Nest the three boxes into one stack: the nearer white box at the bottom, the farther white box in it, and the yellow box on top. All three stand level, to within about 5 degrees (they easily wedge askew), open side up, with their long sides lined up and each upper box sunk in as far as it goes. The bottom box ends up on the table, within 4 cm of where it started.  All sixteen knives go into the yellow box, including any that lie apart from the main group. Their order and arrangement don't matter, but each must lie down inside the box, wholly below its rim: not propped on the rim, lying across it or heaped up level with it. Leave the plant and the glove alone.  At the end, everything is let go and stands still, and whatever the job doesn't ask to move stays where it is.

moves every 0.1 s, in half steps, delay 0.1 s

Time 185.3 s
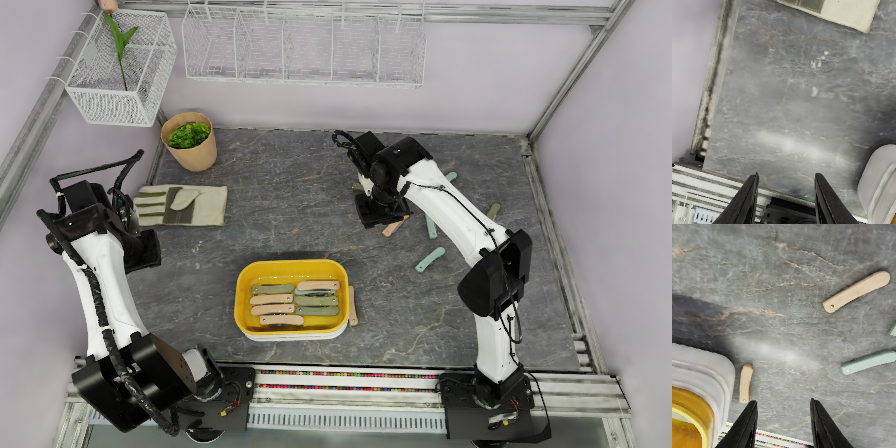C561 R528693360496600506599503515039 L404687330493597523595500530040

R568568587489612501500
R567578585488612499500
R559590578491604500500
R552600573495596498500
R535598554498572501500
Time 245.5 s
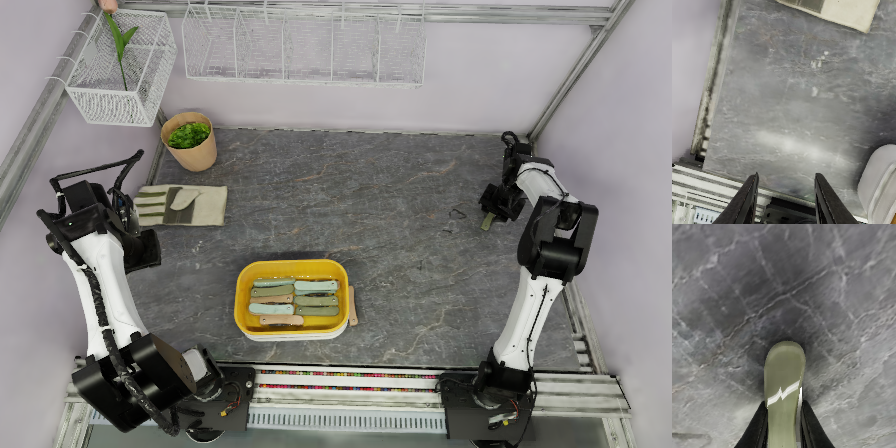C561 R611733385506600507584499446023 L404687330493597523595500530040

R412376446503452501490
R380360429506434499490
R359368412507420501490
R355384409505414502490
R358402406503412501490
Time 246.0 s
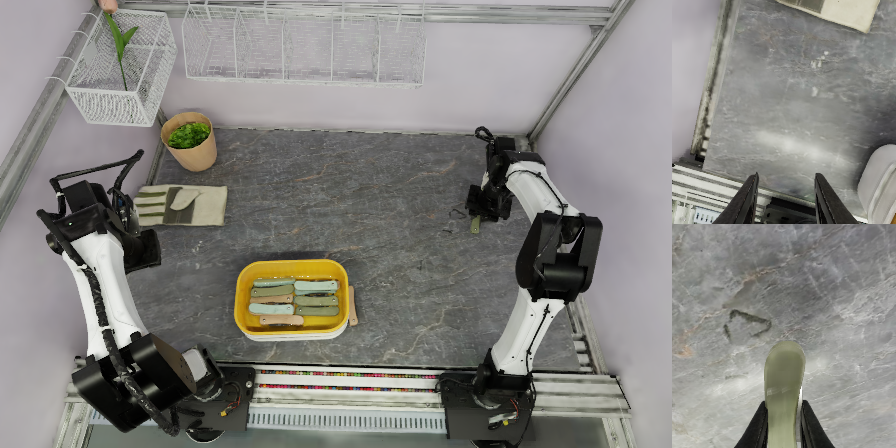C561 R589713372503600509598499480023 L404687330493597523595500530040

R362410402501414502490
R363410399501414502490
R362406397501414502490
R364406396501414502490
R365408394501414502490
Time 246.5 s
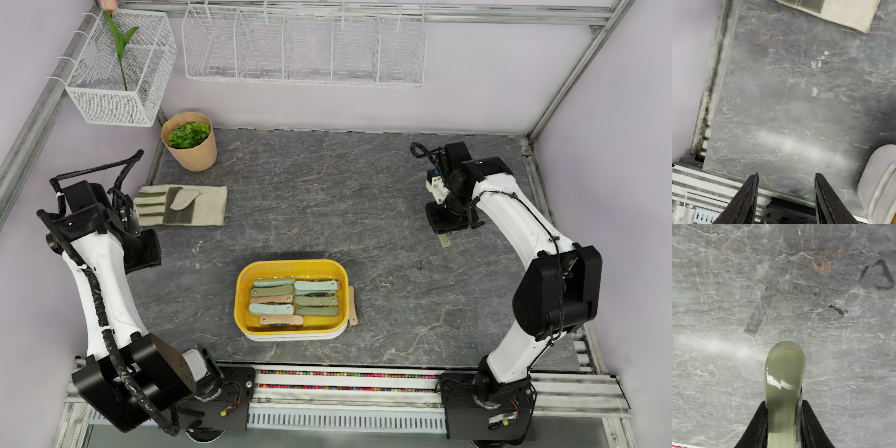C561 R559700355498600508594499535023 L404687330493597523595500530040

R364412396502416504490
R362414397504416505490
R363430394505418506490
R363444393503418507490
R362462395503418505490
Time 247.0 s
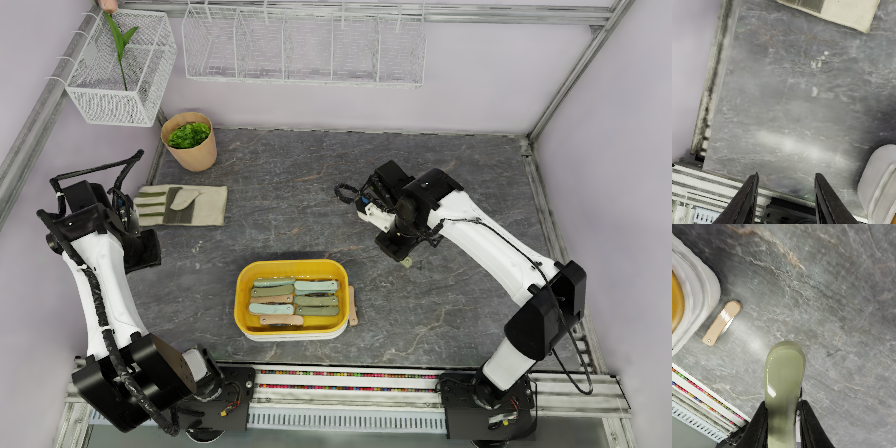C561 R528690335494600506560499580023 L404687330493597523595500530040

R357474400503418505490
R356492402500418504490
R357500404499420503490
R385534422499432503490
R411564438499446503490
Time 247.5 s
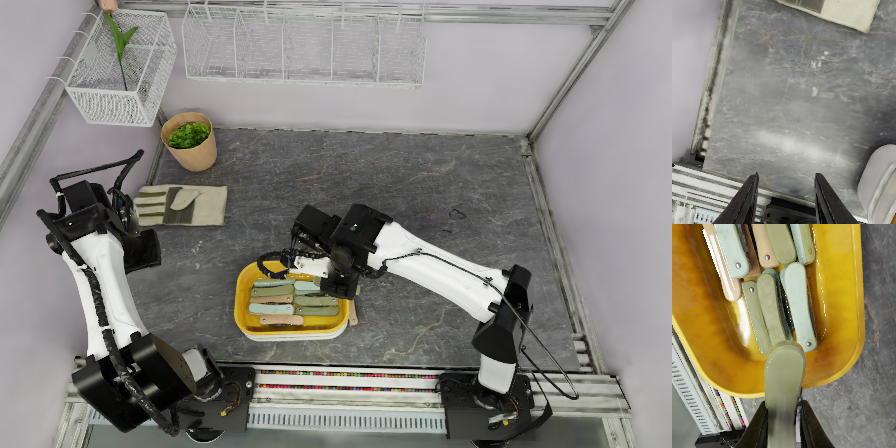C561 R497691315491600502512499599023 L404687330493597523595500530040

R455582466498466501490
R472584489499480503490
R482560500501488506490
R480536501502492510490
R479510501503494512490
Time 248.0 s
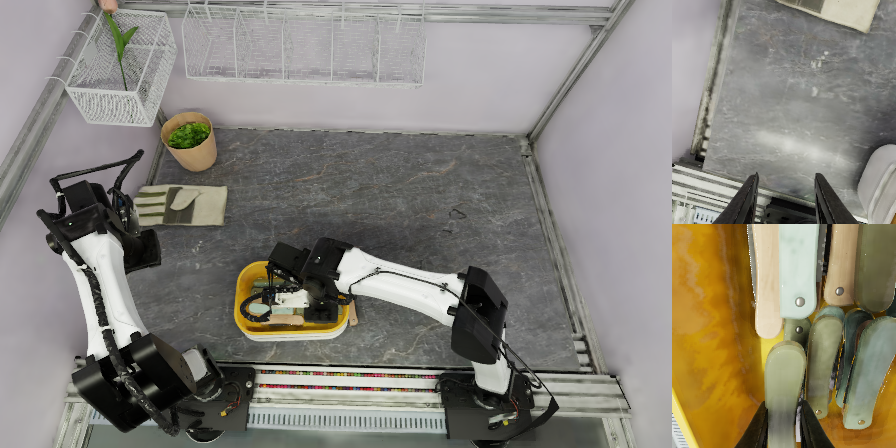C561 R494708311495600499499501600023 L404687330493597523595500530040

R480496501501494511490
R486490498500494509490
R492490497501494506490
R494490496500494504490
R496490495499494503490
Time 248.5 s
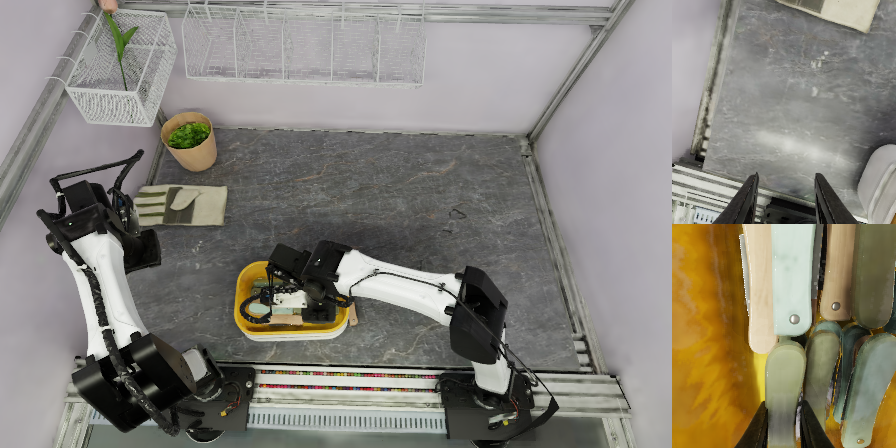C561 R492709311492600500499500600023 L404687330493597523595500530040

R496490495499496503490
R496490495
R496490495499496503490
R496490495499496503490
R496490495499496503490
R496490495
R496490495
R496490495
R496492497
R499492498
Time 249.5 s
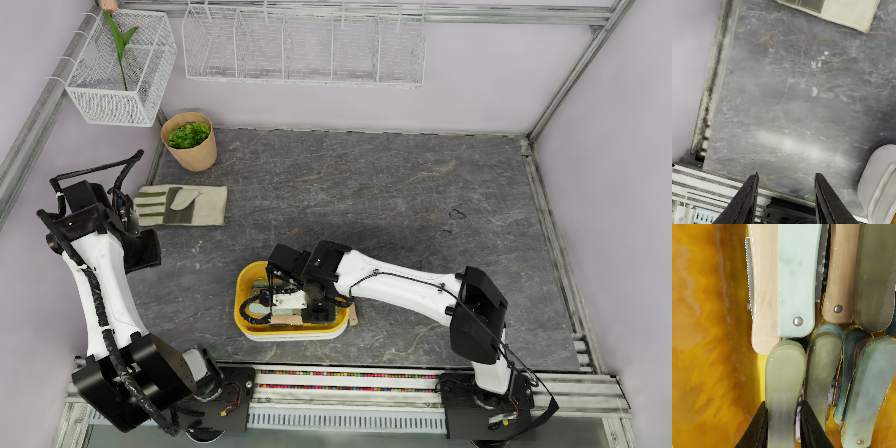C561 R492709311492600500497500600023 L404687330493597523595500530040

R500494500
R500496500
R500496500
R500496500
R500496500
R500496500
R500496500
R500496500
R500496500
R500496500
R500482500501500502515
R500468500501500502515
R508428503499500507512
